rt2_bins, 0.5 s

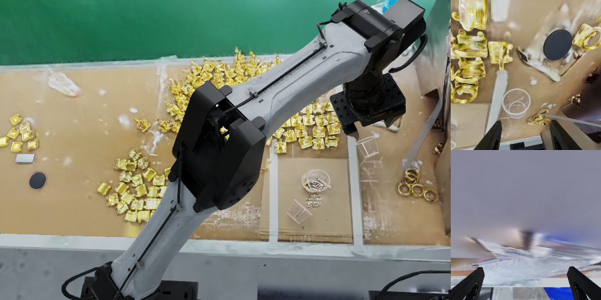R 111 -535 233, 84 -3 -54, 0 -100 5, 95. L 315 -161 64, -12 -28 -95, 29 -93 23, 54. Camera 1 3 696, 39 14 -91, 5 -99 -13

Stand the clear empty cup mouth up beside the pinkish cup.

0 128 128 128 128 128 128 0 128 130 104 147 113 133 111
